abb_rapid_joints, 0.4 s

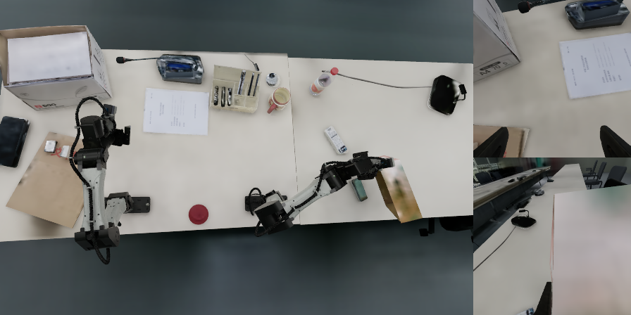R joints -60 65 59 -7 18 9, 150 -671 335, 20 -95 -23, -98 -19 -8, 5. L joints 6 63 62 -51 10 12, 296 312 225, 63 -10 -77, -17 -99 0, 94. Camera 9 8 1331, 15 -14 -98, -1 -99 14
T_ROB_R: MoveAbsJ [-60.0,65.1,58.7,-7.4,17.6,8.5], vmax, fine, tool0;
T_ROB_R: g_MoveTo 5.0;
T_ROB_L: MoveAbsJ [5.7,63.3,62.5,-51.0,9.7,12.2], vmax, fine, tool0;
T_ROB_L: g_MoveTo 93.8;

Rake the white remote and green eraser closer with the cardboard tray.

T_ROB_R: MoveAbsJ [-60.1,64.8,58.7,-8.2,17.1,7.4], vmax, fine, tool0;
T_ROB_R: g_MoveTo 0.0;
T_ROB_L: g_MoveTo 93.9;
